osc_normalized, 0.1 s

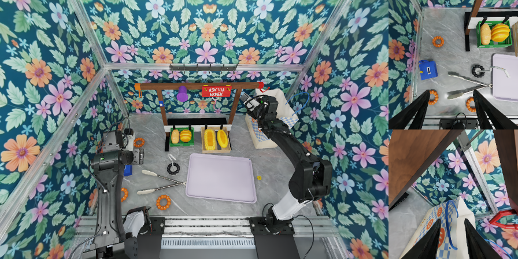R 533 -258 322, 96 -4 -28, 21 -57 79, 44. L 239 339 256, 56 0 -83, 0 -100 0, 74. Camera -127 72 901, 63 -1 -78, 0 -100 1

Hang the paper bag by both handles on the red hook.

[-0.002, -0.001, -0.002, 0.000, 0.000, 0.000, 0.32, 0.000, 0.000, 0.000, 0.000, 0.000, 0.000, -0.59]
